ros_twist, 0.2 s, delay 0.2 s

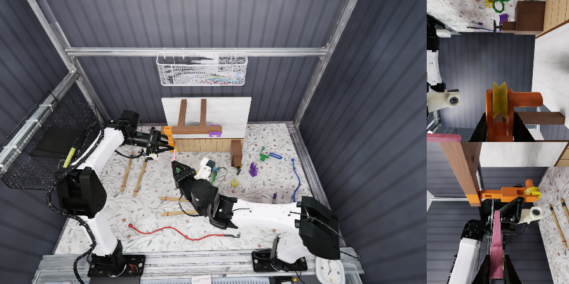R 251 70 310, 83 56 0, -1 1 -100, 13. L 373 103 270, -1 -95 -30, 100 -1 -1, 25. Camera -131 -53 891, 64 -2 -77, -2 -100 0

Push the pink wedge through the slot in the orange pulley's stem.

right_twist: {linear: {x: 0.000, y: 0.000, z: 0.000}, angular: {x: 0.00, y: 0.00, z: 0.00}}
right_gripper: {position: 0.000}
left_twist: {linear: {x: -0.002, y: 0.002, z: 0.009}, angular: {x: 0.00, y: 0.00, z: 0.00}}
left_gripper: {position: 0.000}
